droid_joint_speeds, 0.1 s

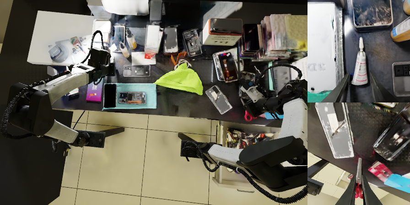R joints -40 99 70 -62 -5 -71, 238 -495 85, 4 7 -100, 51 -86 -4, 13. L joints -16 109 60 -15 -8 -14, 407 223 17, 45 2 -89, 1 -100 -1, 43. Camera 134 -83 759, 13 6 -99, 9 -99 -4

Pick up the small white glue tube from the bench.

[-0.47, -0.11, -0.21, 0.08, 0.02, -0.15, 1.00, -0.01, -0.02, -0.03, 0.04, -0.02, -0.01, 0.55]
